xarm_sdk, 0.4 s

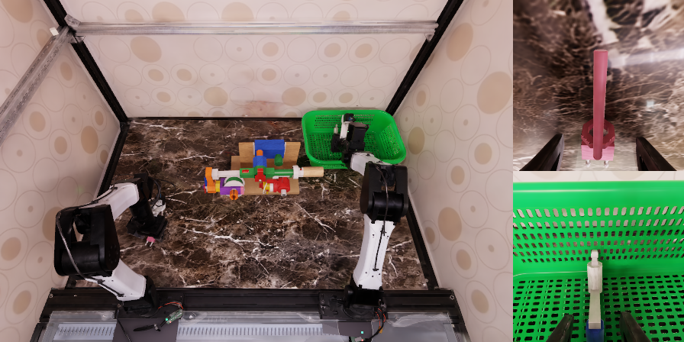R 612 -353 48, 82 -2 -57, -3 -100 -1, 38. L 209 341 16, -23 5 -97, -18 -98 -1, 60. Camera -89 -15 912, 53 0 -85, 0 -100 0
right.set_servo_cartesian([612.4, -353.1, 48.0, -179.3, -55.4, -2.3])
right.set_gripper_position(359)
left.set_servo_cartesian([208.8, 341.4, 16.0, -179.5, 13.6, -10.1])
left.set_gripper_position(567)

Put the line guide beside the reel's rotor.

right.set_gripper_position(360)
left.set_servo_cartesian([208.1, 341.5, 14.6, -179.5, 14.0, -10.1])
left.set_gripper_position(0)
